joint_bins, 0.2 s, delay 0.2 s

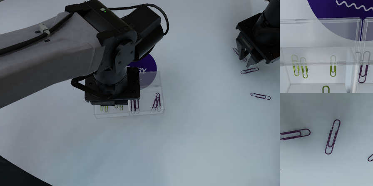R joints 11 106 80 -66 0 75, 320 -245 66, -6 0 -100, -90 -44 5, 23. L joints -47 109 81 -63 1 -47, 238 61 55, -2 2 -100, 1 -100 -2, 7. Camera 55 18 567, 36 -2 -93, -4 -100 0

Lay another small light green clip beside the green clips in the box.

128 129 125 132 128 138 60 128 128 128 128 128 128 8
